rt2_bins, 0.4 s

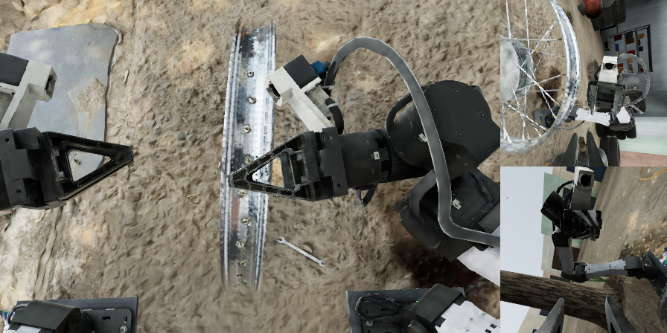R 167 0 530, -15 99 2, 27 6 -96, 38. L 193 127 532, 30 -92 -24, -17 -31 94, 7. Camera 60 -1 870, 33 -2 -94, -3 -100 1

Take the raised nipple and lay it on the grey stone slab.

0 131 92 100 107 119 109 148 142 149 94 139 148 142 255
